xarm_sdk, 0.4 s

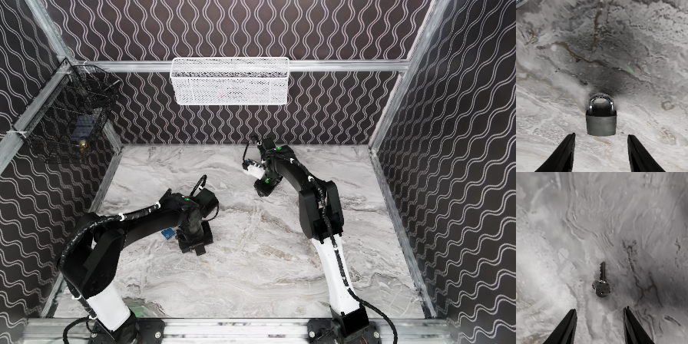R 480 -86 37, 14 22 -97, 81 -59 -1, 43. L 250 133 40, -1 1 -100, 36 -93 -1, 51. Camera -121 -66 892, 63 0 -78, 0 -100 0
right.set_servo_cartesian([480.2, -85.6, 36.8, -179.3, -14.9, 53.9])
right.set_gripper_position(394)
left.set_servo_cartesian([249.9, 132.7, 40.0, -179.3, 0.3, 21.3])
left.set_gripper_position(467)

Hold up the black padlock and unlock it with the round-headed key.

right.set_servo_cartesian([486.2, -81.6, 30.5, -179.3, -16.1, 54.3])
right.set_gripper_position(404)
left.set_servo_cartesian([252.8, 134.0, 31.4, -179.3, 0.3, 21.3])
left.set_gripper_position(462)
